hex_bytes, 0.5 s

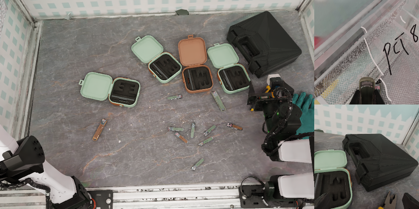R 352 777 385, 3 19 98, 98 -18 1, 91. L -483 475 358, -60 65 47, 71 16 69, 17. Camera 880, -2 93 37, 100 2 0

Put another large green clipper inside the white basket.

80080080080080080000078F81B88980A776808F8A
